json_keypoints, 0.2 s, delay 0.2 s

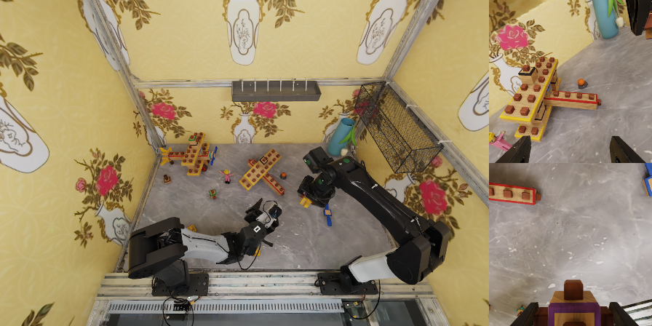R 254 -171 206, 20 14 -97, -53 -82 -22, 53. L 233 -19 177, 89 -43 -18, -46 -77 -44, 64. Camera -141 58 882, 65 1 -76, 0 -100 -2
{"right": {"points": [230.1, -187.6, 322.9, 273.0, -141.0, 214.6, 234.5, -201.0, 198.3]}, "left": {"points": [127.0, 31.7, 199.4, 214.0, -51.7, 159.0, 252.7, 12.9, 196.0]}}

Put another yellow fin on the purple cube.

{"right": {"points": [223.3, -193.3, 340.2, 253.5, -157.7, 228.4, 237.4, -184.7, 220.2]}, "left": {"points": [146.4, 49.9, 175.3, 232.6, -23.4, 117.5, 272.0, 35.0, 162.9]}}
